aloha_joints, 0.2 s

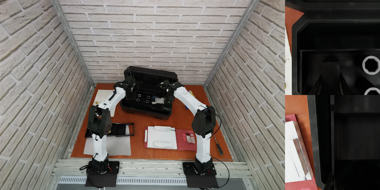R joints 26 119 111 -77 -9 -52, 369 -99 135, 0 17 -98, 98 -21 -4, 3. L joints -19 114 101 -50 -2 -7, 465 149 150, 43 -11 -89, -21 -98 2, 23. Camera -118 60 895, 63 0 -78, 1 -100 1
[-0.337, 1.995, 1.766, -0.876, -0.041, -0.124, 0.25, 0.452, 2.083, 1.941, -1.344, -0.154, -0.906, 0.03]

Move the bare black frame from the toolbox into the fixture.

[-0.438, 1.852, 1.675, -0.889, -0.125, -0.222, 0.00, 0.430, 1.886, 1.745, -1.306, -0.156, -0.954, 0.00]
